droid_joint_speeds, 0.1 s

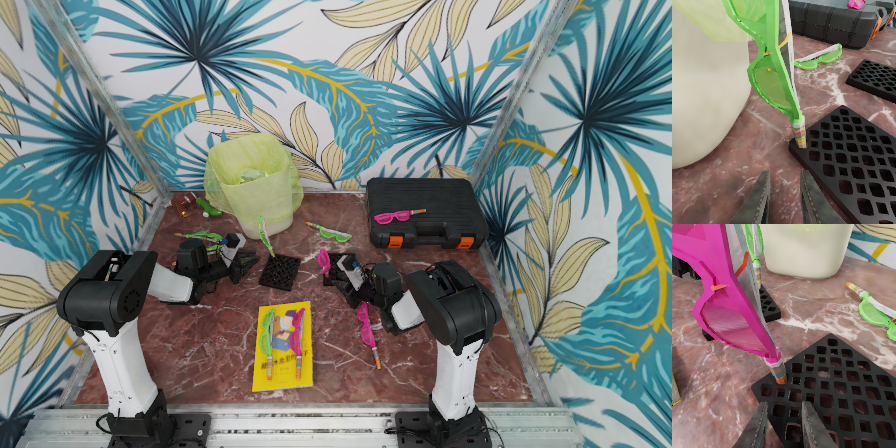R joints 20 114 31 57 -30 -12, 360 -83 29, 55 74 -39, 79 -61 -4, 25. L joints -1 120 44 48 47 20, 435 173 37, 58 -74 -34, -78 -63 3, 25. Camera -33 -62 793, 62 -2 -79, -1 -100 1

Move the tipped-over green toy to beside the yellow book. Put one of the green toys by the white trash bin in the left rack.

[-0.23, -0.62, 0.14, -1.13, -0.12, -0.34, 0.72, 0.32, -0.35, 0.36, -1.52, 0.02, 1.04, 0.72]
